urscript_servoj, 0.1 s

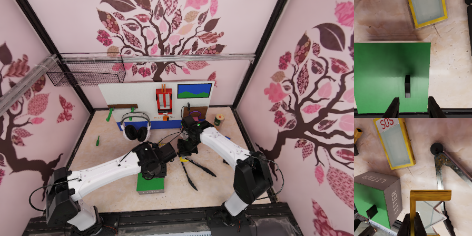R joints 27 95 77 -61 -21 28, 275 -98 132, -1 40 -91, 2 -91 -40, 5. L joints -60 98 83 -69 -8 -61, 185 23 132, 19 -3 -98, 2 -100 3, 34. Camera -73 -51 817, 66 -4 -75, -5 -100 1
servoj([0.4652, 1.6521, 1.3414, -1.0607, -0.3720, 0.4831]) # right
rq_move(240) # right
servoj([-1.0492, 1.7037, 1.4555, -1.1994, -0.1364, -1.0731]) # left
rq_move(161) # left

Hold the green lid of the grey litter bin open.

rq_move(255) # right
servoj([-1.0445, 1.7188, 1.3430, -1.0805, -0.1409, -1.0676]) # left
rq_move(158) # left
